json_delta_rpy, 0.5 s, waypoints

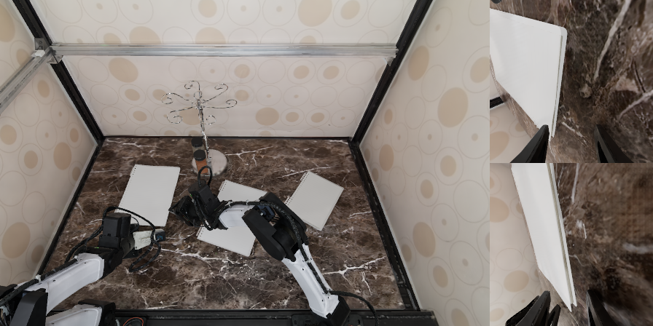R 359 170 26, 26 80 -54, -20 -51 -84, 39. L 274 291 31, 63 7 -77, -76 -11 -64, 49. Camera -124 -57 886, 64 -2 -77, -1 -100 1

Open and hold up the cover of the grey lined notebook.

{"right": {"position": {"x": 3.8, "y": 7.6, "z": -11.1}, "rotation": {"roll": 1.5, "pitch": -1.6, "yaw": 0.0}, "grip": 0.41}, "left": {"position": {"x": 5.7, "y": 0.5, "z": -8.5}, "rotation": {"roll": 1.6, "pitch": -2.2, "yaw": 0.3}, "grip": 0.52}}
